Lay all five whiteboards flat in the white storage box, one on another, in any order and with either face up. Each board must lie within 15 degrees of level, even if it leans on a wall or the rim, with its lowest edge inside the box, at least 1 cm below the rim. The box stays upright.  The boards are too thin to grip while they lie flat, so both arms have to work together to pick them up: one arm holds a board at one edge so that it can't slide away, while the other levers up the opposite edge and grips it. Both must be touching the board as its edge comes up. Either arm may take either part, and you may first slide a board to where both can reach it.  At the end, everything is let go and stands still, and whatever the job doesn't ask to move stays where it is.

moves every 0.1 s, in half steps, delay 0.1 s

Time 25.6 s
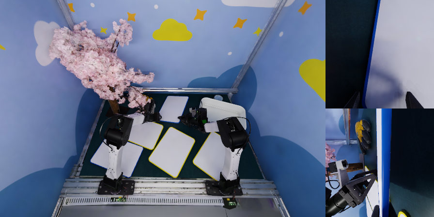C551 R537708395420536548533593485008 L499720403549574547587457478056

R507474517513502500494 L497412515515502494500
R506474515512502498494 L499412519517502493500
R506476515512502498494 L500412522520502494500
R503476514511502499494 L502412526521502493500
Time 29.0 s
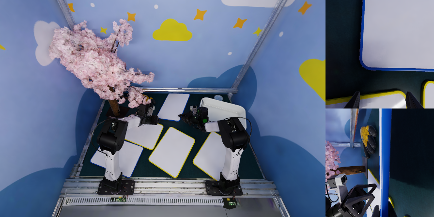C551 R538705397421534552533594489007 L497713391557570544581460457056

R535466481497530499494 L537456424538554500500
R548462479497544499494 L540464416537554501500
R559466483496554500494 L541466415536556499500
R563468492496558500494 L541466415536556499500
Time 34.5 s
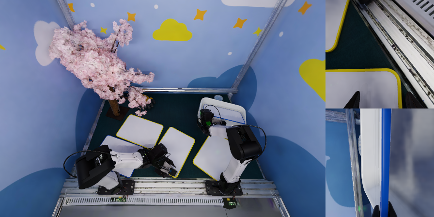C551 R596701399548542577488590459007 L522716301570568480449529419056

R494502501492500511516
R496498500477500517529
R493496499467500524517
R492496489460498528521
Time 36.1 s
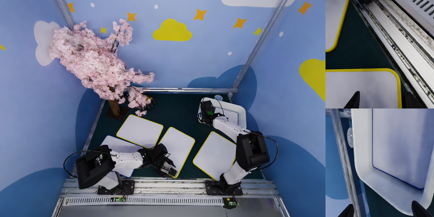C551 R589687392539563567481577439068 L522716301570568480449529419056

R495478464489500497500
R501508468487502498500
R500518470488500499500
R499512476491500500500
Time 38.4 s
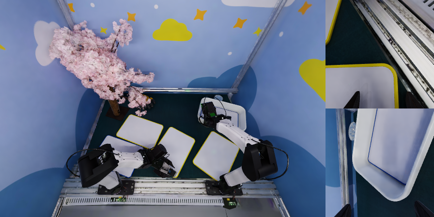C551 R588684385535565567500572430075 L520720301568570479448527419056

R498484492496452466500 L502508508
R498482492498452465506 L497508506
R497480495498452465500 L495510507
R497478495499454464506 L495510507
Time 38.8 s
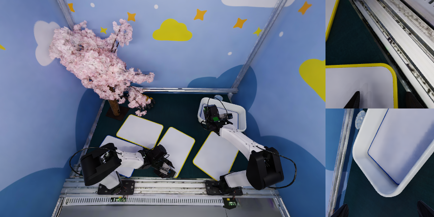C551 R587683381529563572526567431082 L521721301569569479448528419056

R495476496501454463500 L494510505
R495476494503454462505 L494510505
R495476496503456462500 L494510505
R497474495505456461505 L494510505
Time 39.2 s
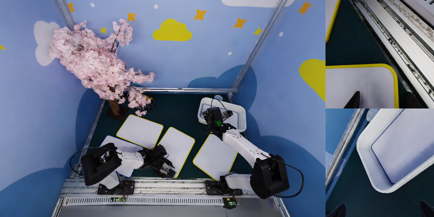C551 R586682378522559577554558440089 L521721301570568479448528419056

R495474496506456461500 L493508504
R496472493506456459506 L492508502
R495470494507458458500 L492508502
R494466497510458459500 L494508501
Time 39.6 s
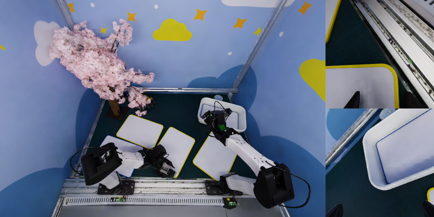C551 R586680375517555582575546453096 L521721301570568478448528419056

R493468495510460459500 L495508503
R495464494512460458500 L495508503
R493462495511460456500 L494508501
R495454494514462457500 L494508501
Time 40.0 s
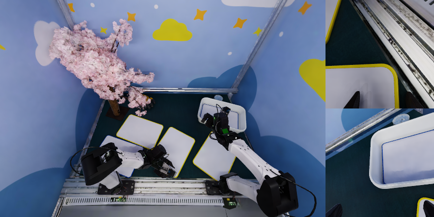C551 R585677372511550586590531470096 L521721301570568478448528419056

R493452495513466460500 L494508501
R494458497512472467500 L495508503
R496462500509480477500 L494508501
R496470502506486486500 L495508503
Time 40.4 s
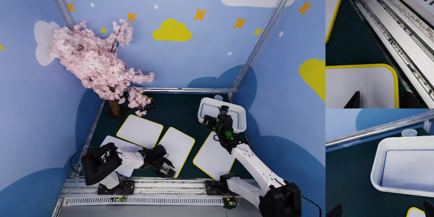C551 R585671370507545589597516484096 L521721301570568478448528419056

R499470503503490489500 L494508501
R499466503505492493500 L494508501
R499460503506492495500 L494508501
R498454505509494495500 L494508501
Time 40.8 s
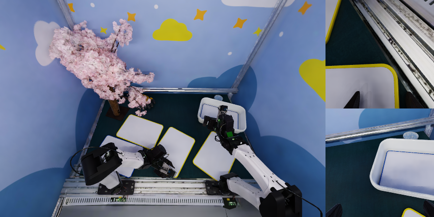C551 R585671369506546589599512488096 L521721301570568478448528419056

R498458505509494495500 L493508504
R499464507508496498500 L495508503
R499470507506496499500 L495508503
R497470508507498501500 L494508501
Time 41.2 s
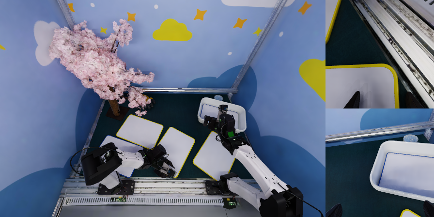C551 R585670369505545589599510489096 L521721301570568478448528419056

R498468510507498501500 L494508501
R498468510507498501500 L494508501
R499474507507498501500 L494508501
R500488504 L494508501
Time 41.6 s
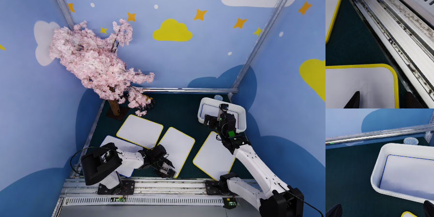C551 R585666370504543590599510490096 L521721301570568478448528419056

R499496503 L494508501
L494508501
L495508503
L495508503
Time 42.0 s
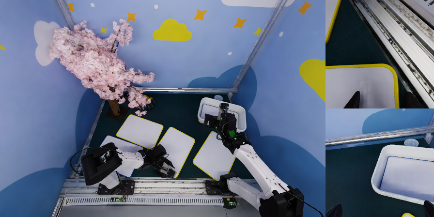C551 R585666370504543590599510491096 L521721301570568478448528419056

L494508501
L494508501
L494508501
L494508501
L494508501
L494508501
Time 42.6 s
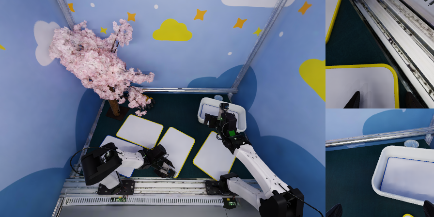C551 R584666370504542590599510491096 L521721301570568478448528419056

L494508501
L499498507501500502500
L506488511502500499500
L509488518504498498500
L515486524
L524484528505498497500
L530480532506496495500
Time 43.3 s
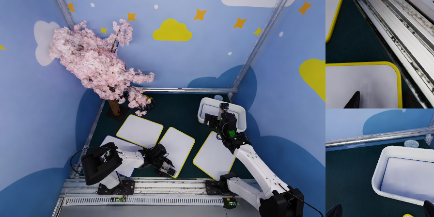C551 R584666370504542591599510491096 L521721303570568480449528418056

L536480531506494495500
L543480534506490495500
L556480547505484493500
L566480558503480494500
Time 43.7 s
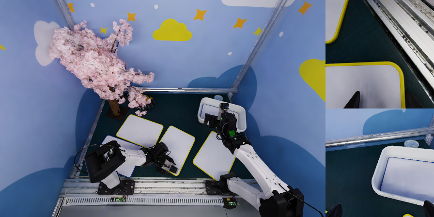C551 R584666370504542591599510491096 L525721307570569483452529417056

L575480569503476494500
L577480575503474494500
L577480579503472494500
L574480581503470494500
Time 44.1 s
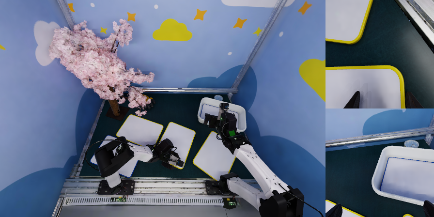C551 R584666370504542590599510491096 L535721317572569491461530413056

L569482586502468495500
L566482587502468495500
L562482589502468495500
L559482591502468495500
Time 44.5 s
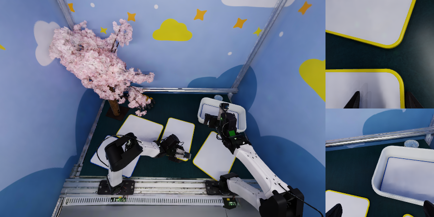C551 R584666370504542590599510491096 L544721329573569502474531409056

L555482588499470494500
L552482590497470495500
L547482590497470495500
L545484591498470496500
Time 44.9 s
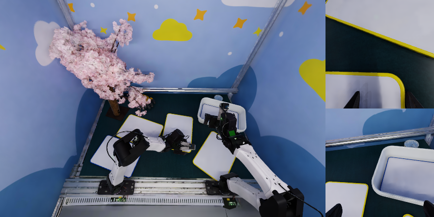C551 R584666370504542590599510491096 L551721343572568513487532406056

L541484587498472496500
L539484583498474496500
L531484567497478495500
L524484555497482495500
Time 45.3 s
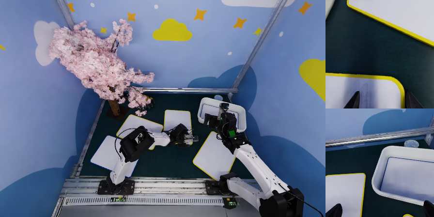C551 R584666370504542590599510491096 L557721355569568523499533405056

L517484532497488495500
L515484519497492495500
L514484493495500496500
L516484478493504495500
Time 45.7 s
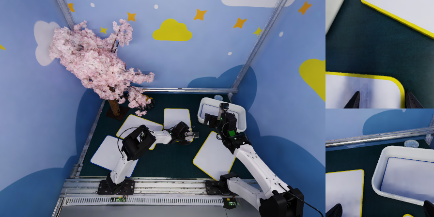C551 R584666370504542590599510491096 L557721358568569526503532405056

L516484474491506496500
L514460470491506496500
L514438470494506497500
L511438474494506497500
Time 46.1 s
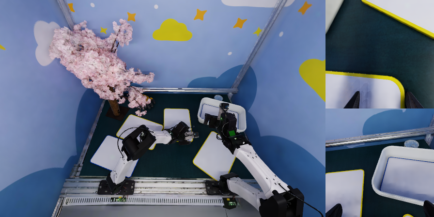C551 R584666370504542590599510491096 L556721358567570525503530405056

L517440477496506493500
L526438484499506489500
L530438489502506486500
L531436491502506486500
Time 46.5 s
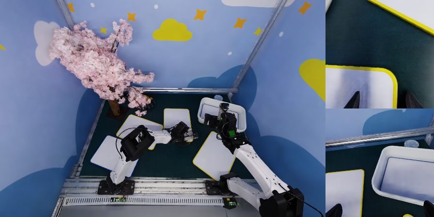C551 R584666370504542590599510491096 L554721356564573523502528404056

L531436491502506486500
L532438492503504485500
L529444499503504485500
L518466500501502488500
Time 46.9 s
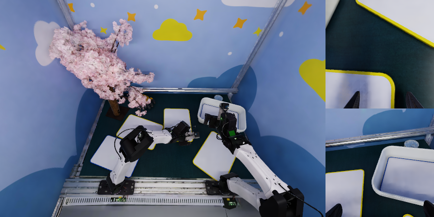C551 R584666370504542590599510491096 L557715355567570523502529404056

L510490502499502494500
hold
L501504502
L501504502
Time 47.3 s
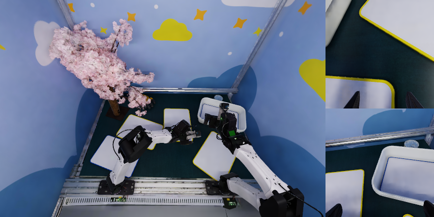C551 R584666370504542590599510491096 L558713354569569521501528404056

L501506502
L500506500
L498508501
L498508501
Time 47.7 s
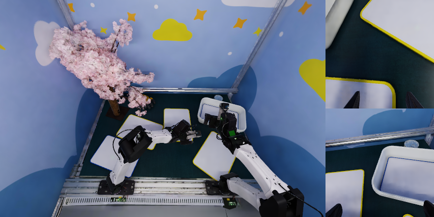C551 R584666370504542590599510491096 L559712354570568522502529404056

L498508501
L497508499
L497508499
L490500503496494500500
L483492507491488500500
L470486511478476498500
L455482517471466497500
L441478522466458495500
L437476522465456493500
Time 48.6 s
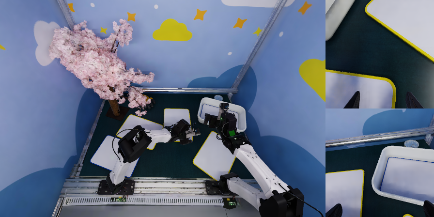C551 R584666370504542590599510491096 L556712356569569522512520403056

L436482515463454494500
L437490513461454495500
R497520504 L435496509461454495500
R493540508 L433496510461452495500
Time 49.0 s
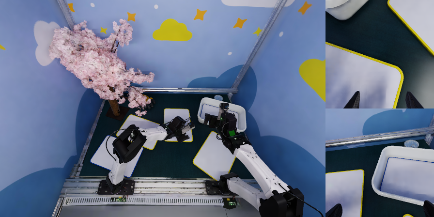C551 R584666370504542590599510491096 L548709360566570526535501406056

R483566516499502503500 L436496506465456493500
R473588518497504504500 L442496505468458494500
R467582519498504505500 L450496504472464494500
R461572520504506507500 L454496502473466496500
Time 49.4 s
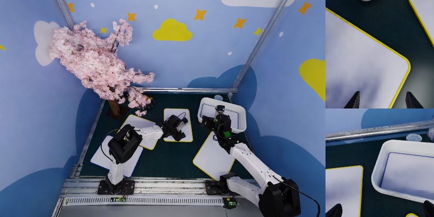C551 R582676372505545589599509490096 L542709362564572528551487415056

R458564520506508508500 L451498501473466496500
R459560517507510510500 L451498501476468497500
R458562511507510510500 L449498502475466495500
R458562506507512510500 L449498502475466495500
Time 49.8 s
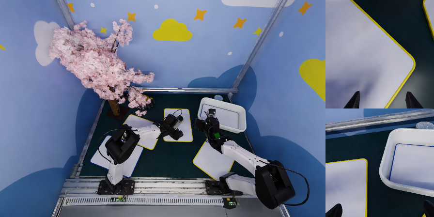C551 R574688375505546588599511488096 L536709363561573529564475427056

R458560502507512510500 L452500498478468496500
R457562495509512509500 L452500498478468496500
R459562490509514509500 L451502496475466495500
R462558488509512509500 L452500498478466496500
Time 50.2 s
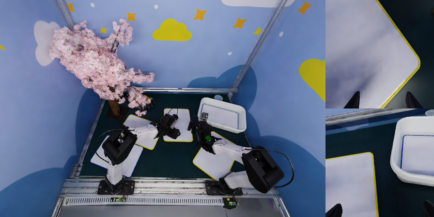C551 R565699376507545589598513486096 L531710364559575530573466441056

R464560483509512509500 L450502499477466494500
R466562477512514510500 L451502496477466494500
R468562474511512508500 L452504498478466496500
R478558475511512508500 L448506496475462495500
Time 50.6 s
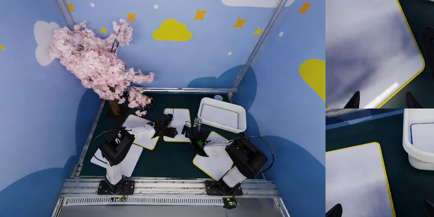C551 R556710373508544590597515484096 L526710365557576531580457457056

R491550478511512508500 L444508496471458492500
R501542484508510507500 L436512495469454493500
R507542487507508505500 L436516495469452492500
R510540488502504504500 L446520492473458492500
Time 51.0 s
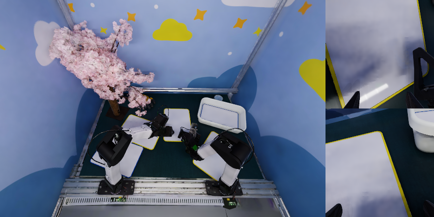C551 R554716372510541591597518481096 L520712365555577532584450477056

R510544486 L454522490477464494500
R510532484 L469524493487476496500
R508520485 L479522499494486497500
R508514485 L485520501497492499500
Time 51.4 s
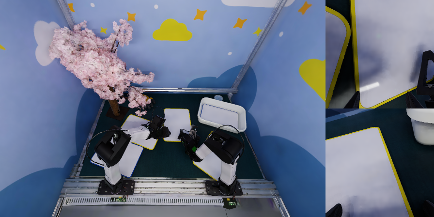C551 R554721372511540591596520480096 L515716364552579532584446495056

R508516485 L484524499498494501500
R510518484495500498500 L484528495497496504500
R510518484494500497500 L480536492494496505500
R508516485494498497500 L479540491493496508500
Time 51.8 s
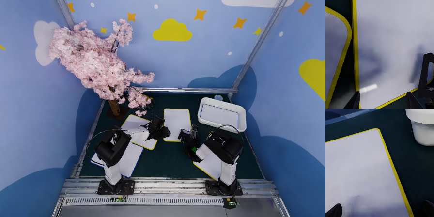C551 R554720372510539592596521480096 L515716364553578534583444496056

R508518485494498497500 L479540491493496508500
R507518487494500497500 L479536491495496507500
R506518490493500495500 L479532491495498507500
R506520490491500496500 L479532491495498507500
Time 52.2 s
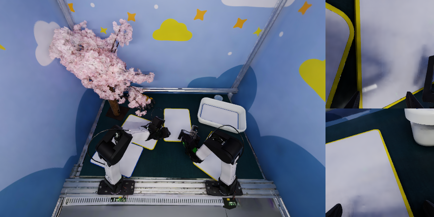C551 R555720371510538592596522480096 L515718364553578534583444496056

R506520490491500496500 L478532489493498508500
R506518490491500496500 L478532489493496508500
R505516493494500497500 L478532489493496508500
R505516493494500497500 L478530489493498508500
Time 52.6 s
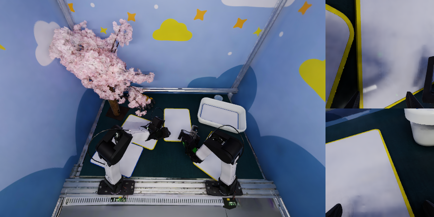C551 R555720371510538592596522480096 L515718365553577534583444497056

R505516493494500497500 L483526489493498508500
R505516493494500497500 L486520491495498507500
R505516493494500497500 L486518491495498507500
R505516493494500497500 L486518491495498507500
R505516493494500497500 L486518491495498507500
R505516493494500497500 L486518491495498507500
R505516493494500497500 L486518491495498507500
R505516493494500497500 L486518491495498507500
R505516493494500497500 L486518491495498507500
R505516493494500497500 L486518491495498507500
R505516493494500497500 L486518491495498507500
R488512495495498498500 L490518489495498507500
R471508497496496500500 L494518489493500508500
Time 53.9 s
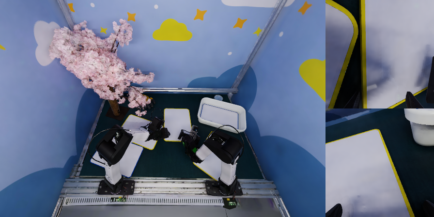C551 R555720371511538592596521480096 L515719364553578533583444497056

R461506498495494503500 L494522485490500507500
R454504502497490506500 L495528482489500508500
R448500504498486513500 L500528478488502506500
R443496507498482517500 L504528473487504505500
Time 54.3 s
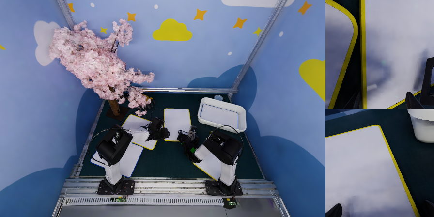C551 R553721370512540591596517479096 L515719364553578533583444497056

R430490509500478525500 L510524472488506502500
R417486510501472531500 L512522471488508502500
R420476510489470535500 L511522474488506502500
R421466512476468537500 L511522474488506502500
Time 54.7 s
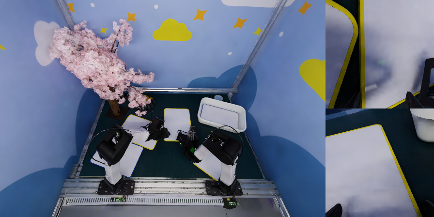C551 R552721370512541590596517480096 L515719364553578533583444497056

R420464510463466537500 L511522474488506502500
R418462507455464535500 L511522474488506502500
R420458506454466533500 L511522474488506502500
R421454505455466535500 L511522474488506502500
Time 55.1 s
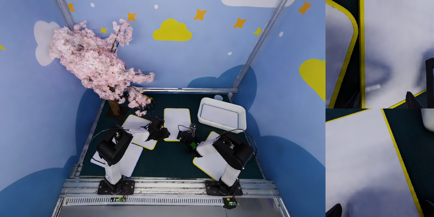C551 R552721369506562578596517480097 L515719364553578533583444497056

R421448505457466538500 L511522474488506502500
R421440505459468542500 L511522474488506502500
R427432507463468546500 L511522474488506502500
R429424507468468551500 L511522474488506502500
